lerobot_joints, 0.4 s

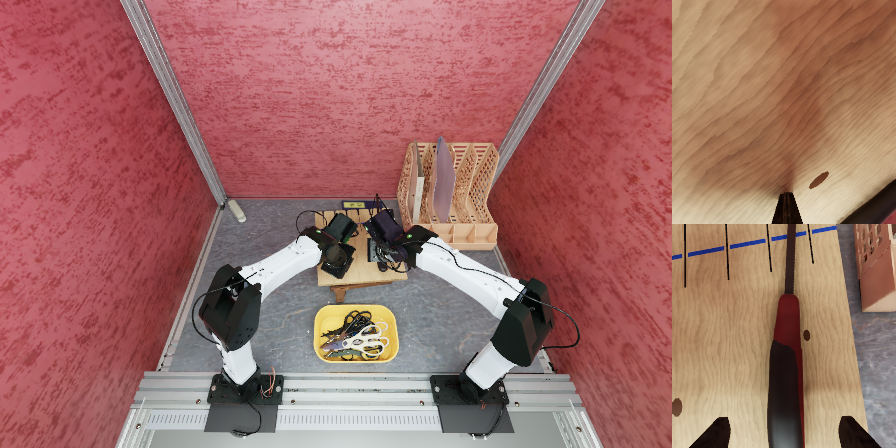R joints 41 96 84 -51 22 36, 346 -85 190, 56 -1 -83, 0 -100 1, 61. L joints -39 102 81 -45 4 -96, 322 28 134, 27 -32 -91, 77 -49 40, 0. Camera -121 62 885, 63 0 -77, 0 -100 0
{"right_j1.pos": 41.0, "right_j2.pos": 96.1, "right_j3.pos": 83.6, "right_j4.pos": -50.5, "right_j5.pos": 21.8, "right_j6.pos": 35.8, "right_grip.pos": 66, "left_j1.pos": -38.6, "left_j2.pos": 101.9, "left_j3.pos": 81.5, "left_j4.pos": -45.2, "left_j5.pos": 4.1, "left_j6.pos": -95.7, "left_grip.pos": 0}

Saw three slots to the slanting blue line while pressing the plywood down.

{"right_j1.pos": 38.2, "right_j2.pos": 100.8, "right_j3.pos": 79.7, "right_j4.pos": -40.7, "right_j5.pos": 20.5, "right_j6.pos": 33.1, "right_grip.pos": 65, "left_j1.pos": -38.5, "left_j2.pos": 102.9, "left_j3.pos": 80.8, "left_j4.pos": -44.9, "left_j5.pos": 4.4, "left_j6.pos": -96.3, "left_grip.pos": 0}
